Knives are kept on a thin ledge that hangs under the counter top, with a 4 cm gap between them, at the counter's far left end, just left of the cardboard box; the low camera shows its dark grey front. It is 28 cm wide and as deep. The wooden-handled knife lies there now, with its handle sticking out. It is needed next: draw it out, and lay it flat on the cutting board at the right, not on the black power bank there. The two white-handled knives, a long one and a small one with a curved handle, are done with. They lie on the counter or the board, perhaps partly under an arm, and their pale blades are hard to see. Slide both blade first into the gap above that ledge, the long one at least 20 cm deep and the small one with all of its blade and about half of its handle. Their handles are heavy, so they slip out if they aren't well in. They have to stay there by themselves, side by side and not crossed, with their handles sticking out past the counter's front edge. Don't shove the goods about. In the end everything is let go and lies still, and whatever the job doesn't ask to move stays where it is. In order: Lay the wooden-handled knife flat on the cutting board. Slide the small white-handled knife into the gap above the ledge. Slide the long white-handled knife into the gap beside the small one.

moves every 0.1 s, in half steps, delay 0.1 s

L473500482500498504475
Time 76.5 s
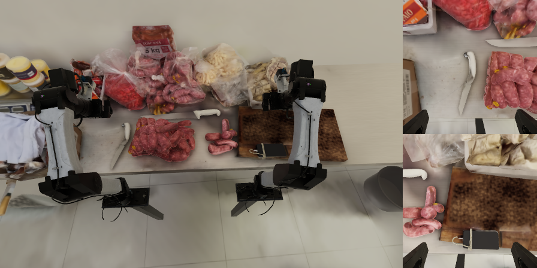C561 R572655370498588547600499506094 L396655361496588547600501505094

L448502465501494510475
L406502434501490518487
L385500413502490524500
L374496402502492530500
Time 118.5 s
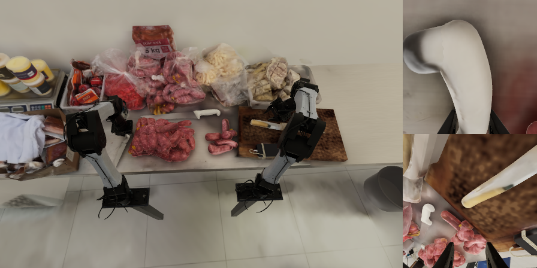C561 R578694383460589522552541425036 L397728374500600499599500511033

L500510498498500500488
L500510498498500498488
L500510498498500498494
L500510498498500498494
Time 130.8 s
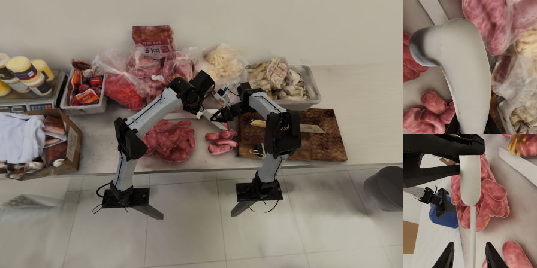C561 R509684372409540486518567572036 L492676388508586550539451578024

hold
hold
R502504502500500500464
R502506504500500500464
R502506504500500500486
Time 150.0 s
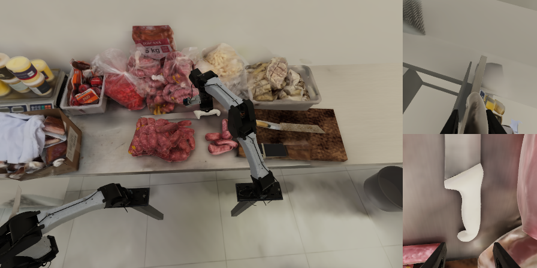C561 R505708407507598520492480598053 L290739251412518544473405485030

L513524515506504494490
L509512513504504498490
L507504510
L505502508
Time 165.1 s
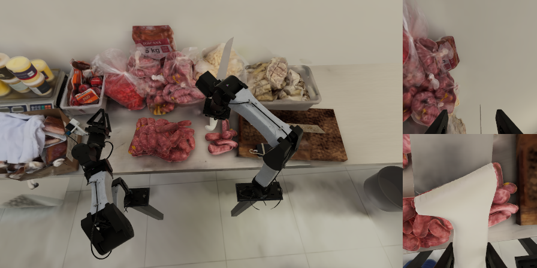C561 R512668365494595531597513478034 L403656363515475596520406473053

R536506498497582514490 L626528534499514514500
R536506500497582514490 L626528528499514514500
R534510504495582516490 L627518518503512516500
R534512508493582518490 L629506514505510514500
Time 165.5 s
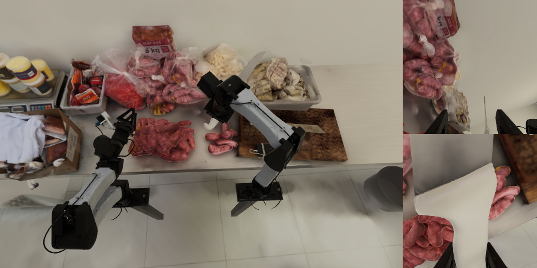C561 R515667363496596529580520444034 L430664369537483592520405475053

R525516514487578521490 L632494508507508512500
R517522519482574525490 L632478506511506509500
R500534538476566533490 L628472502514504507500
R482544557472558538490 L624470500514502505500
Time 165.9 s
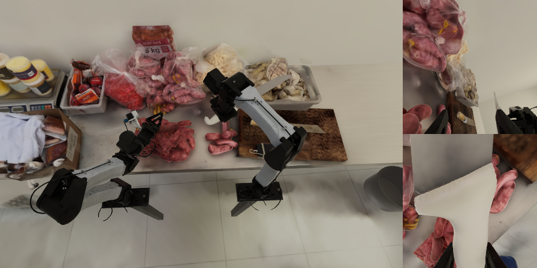C561 R518668365494597524550524417034 L457674370552496585526406479053

R463554576471544542490 L622472500512500503500
R451556585473532544490 L622478500510500501500
R451544571482520539490 L612480499508498499500
R458530555488512531490 L602482500506498498500
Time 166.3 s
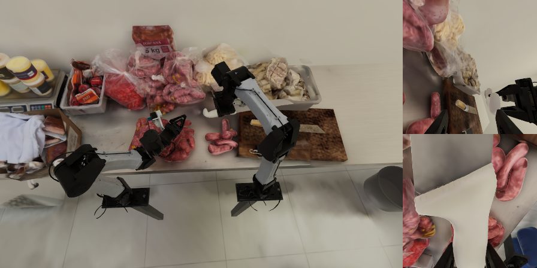C561 R516675374479597512523517404034 L481677369559500581531408477053

R470516534495506520490 L574476501508496497500
R481510523497502510490 L554474501508494497500
R489512517 L524476500506494494500
R495516516 L508474501506494494500
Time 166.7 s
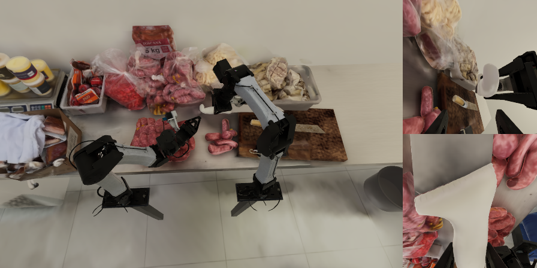C561 R512675378469595510518517403034 L495678369561501579532408476053

R497520516 L498472500506494494500
R497520516 L498472500506494494500
R499516514 L500472500506496494500
R499508510 L500472498506496494500
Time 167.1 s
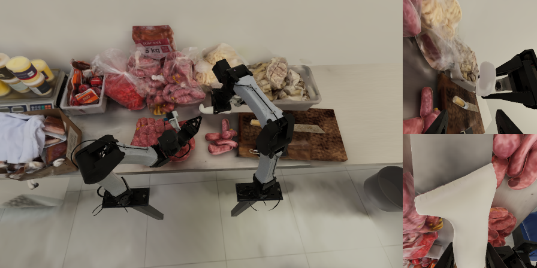C561 R512677379470595509518515403034 L495678369560501580533408477053

R502500504 L500474498506498494500
L500480498504498494500
L498484500
L498488498
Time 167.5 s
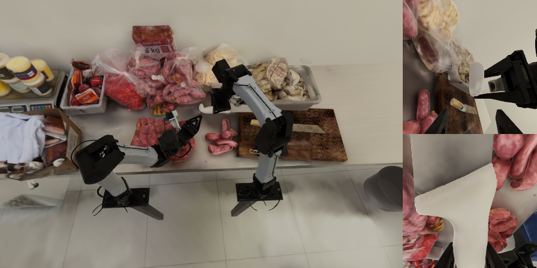C561 R512678380470595509518515403034 L496676369559499581532408475053

L498492498
L498494498
L500494498
L500496498
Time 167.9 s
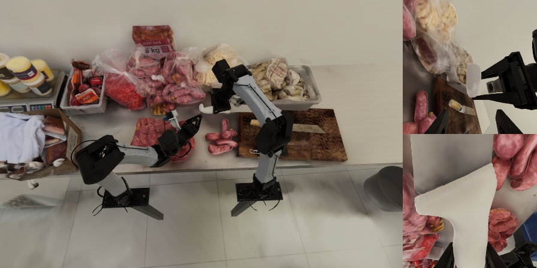C561 R512678380470595509518515403034 L496675369558497581531408475053

hold
hold
hold
L511500513
L522496525500500502500
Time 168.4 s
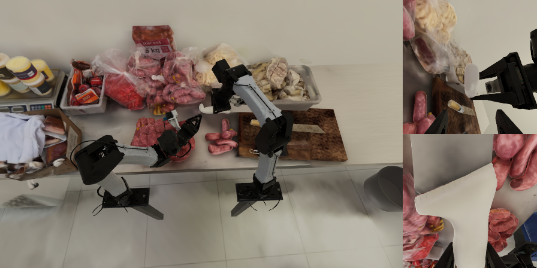C561 R512678380470595509518515403034 L496675369558497581530408475053

L537496544
L544516559495500510500
L541536557493502514500
L533544552491502515500
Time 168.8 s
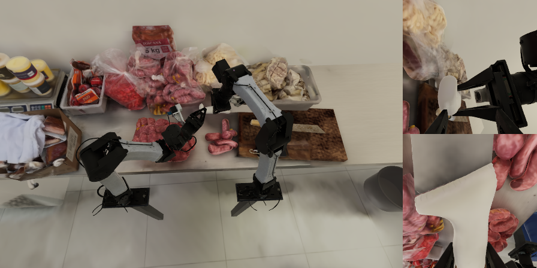C561 R513678381470595511517516403034 L501668374558492581527408472053

R493500490 L526542540493502514500
R485500481494494504490 L520540533493502512500
R480500475492492505490 L514538525493502510500
R476500470490492507490 L511536519493502510500
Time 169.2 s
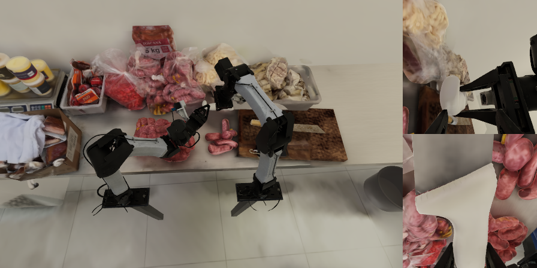C561 R516678385474595517513521403034 L504669379558494582528408473053

R474500466487490509490 L509536517493504510500
R474500466487490509490 L509534517493504510500
R474500466487490509490 L509536515493504510500
R474500466487490509490 L507534514493504510500
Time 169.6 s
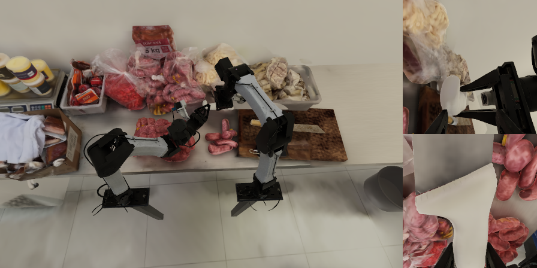C561 R516678385475595517513521403034 L505669379558494582529408473053

R472500466487490509490 L507534514496504508500
R472500466487490509490 L507534514496502508500
R472500466487490509490 L503534510496502508500
R472500466487490509490 L500534504496502508500
R474500466489488509490 L494530496496502508500
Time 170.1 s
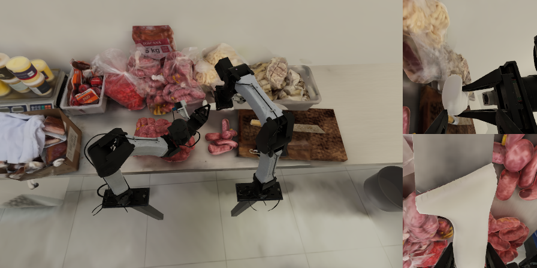C561 R516678385475595517513521403034 L505670379558495581529408473053

R474500466489488509490 L487532485496502508500
R474500466489488509490 L481532479496502508500
R474500468489490509490 L476532470494502508500
R493500486496496504490 L476520470496502506500
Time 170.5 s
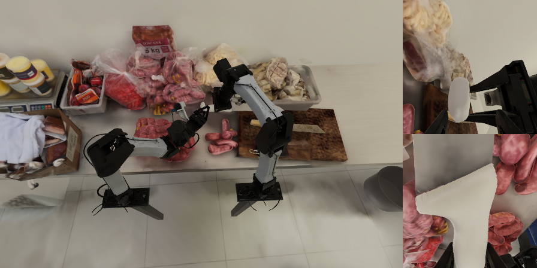C561 R512678381470595511517516403034 L504672378558497581531408474053

R513500511 L474508470
R521502519506506494490 L480508475
R521502519506508494490 L485514477
R517502517506506494490 L489516483
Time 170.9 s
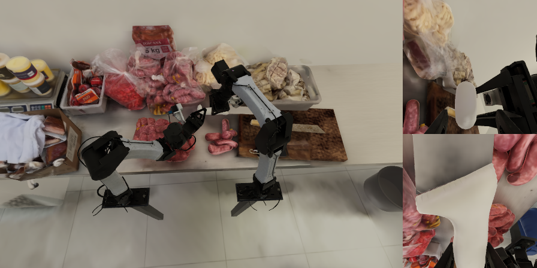C561 R510678378467594507519513403034 L501672375558497581531408474053

R509500513504504494490 L491514485
R503498508 L491512489
R500498506 L493512490
R498496504 L493514490
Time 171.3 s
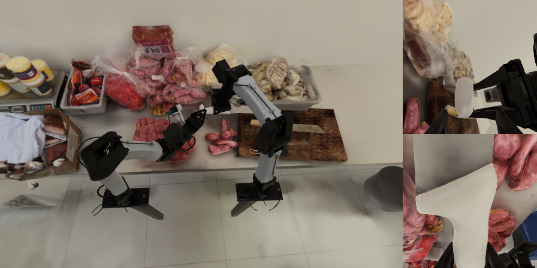C561 R512678380470595508518514403034 L500672375559497581531408474053

R496496504 L493514490
R496496502 L493510492
R496496502 L494504498
R498496502 L496502500
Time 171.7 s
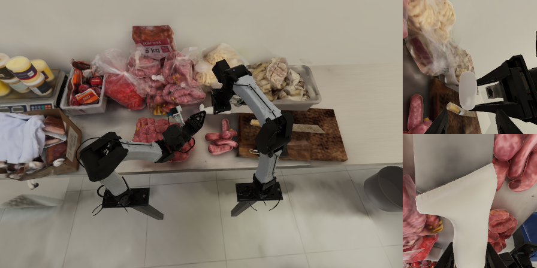C561 R512678380470595509518515403034 L500674373559498581532409475053

R498498502
L498504500
L500504500
hold
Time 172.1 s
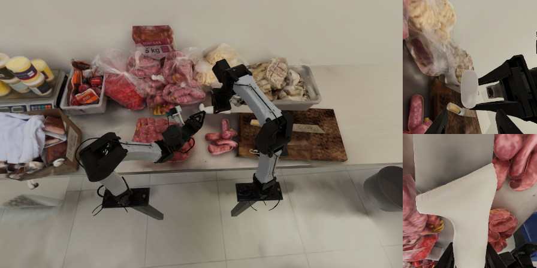C561 R512678380470595509517515403034 L499674373559499581532409475053

hold
L502504504
L503506508
L507506512
L511508517
L513508521500502500500
L519506523
L520498525
L520492527
L517494523
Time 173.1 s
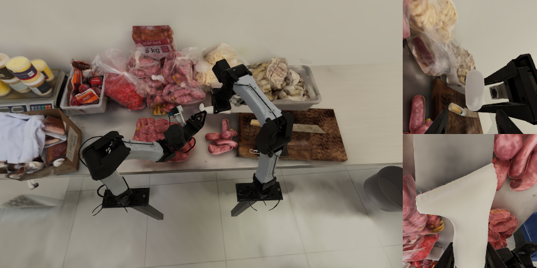C561 R512678380470595510517515403034 L501675375559499581533409476053

L517498523
L517502523
L520502525
L517502523
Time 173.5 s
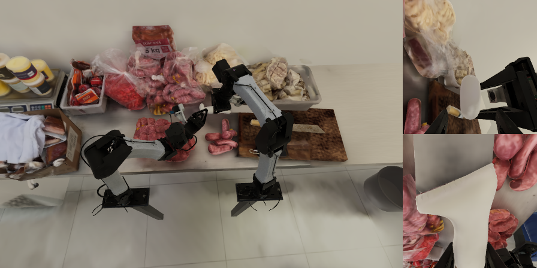C561 R512678380470595510517515403034 L502674376559498581532409475053

L517502523
L519502523
L519502523
L517506523
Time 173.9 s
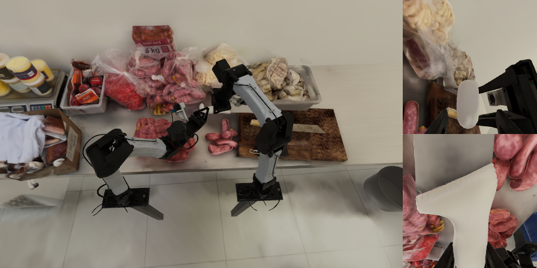C561 R512678380470595510517515403034 L504673378559498581532409475053

L515506521
L513506519
L511506517
L511504515
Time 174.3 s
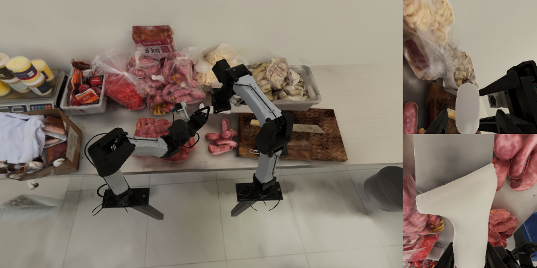C561 R512678380470595510517515403034 L505673379559498581532409475053

L509506515
L507506512
L504504506
hold
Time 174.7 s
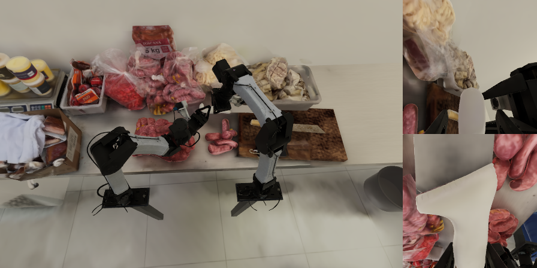C561 R512678380470595510517515403034 L505674381559499581532409475053

hold
hold
hold
hold
L500500500500500500460
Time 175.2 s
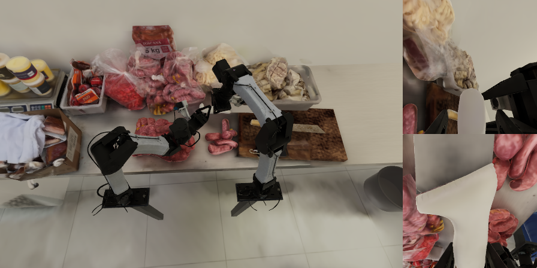C561 R512678380470595510517515403034 L506674381560499580532409475053

L500500500500500500460
L500500500500500500466
L500496500500500500480
L500496500500500500481
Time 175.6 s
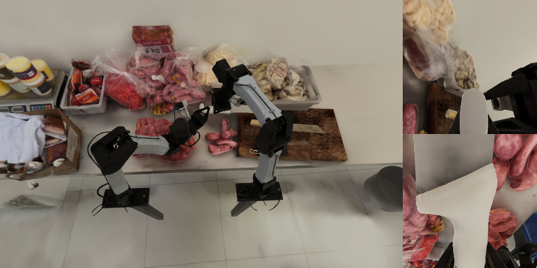C561 R512678380470595510517515403034 L506674381559499580532409475020

L500496500500500500481
hold
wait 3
R500500500500500500518
R500500500500500500518
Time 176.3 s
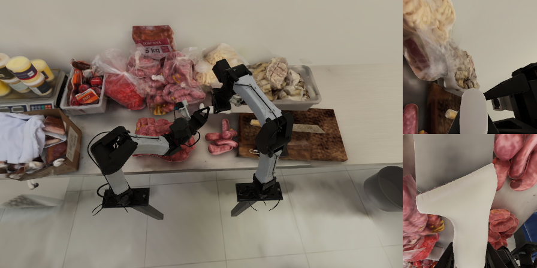C561 R512678380470595510517515403034 L506674381559499580533409475020

R500500500500500500517
L500484498504500494490
R502504496 L500472498509500491490
R502504496 L500472498509500489490
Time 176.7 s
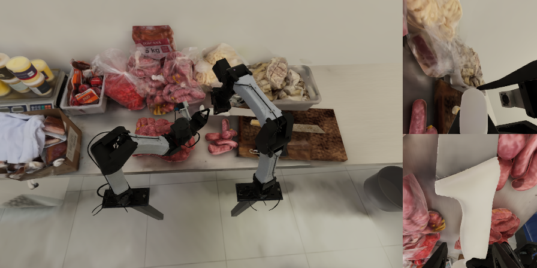C561 R512677381469595511517516403051 L506678381559505580537410478020

R502504496 L500472498509500491490
R502504496 L500478498507500490490
R504496496 L500488498504500494490
R508488495 L500494500
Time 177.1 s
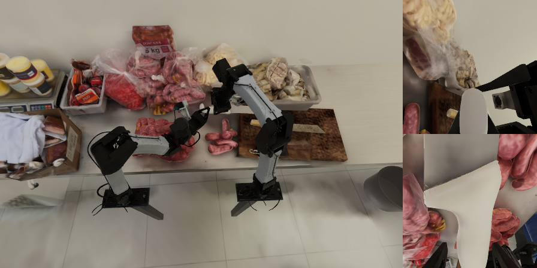C561 R512677381469595511517516403051 L506675381560500580533409475020

R512476493 L500502500
R517466491 L500506500
R521464491 L500508500
R525468492 L500508500
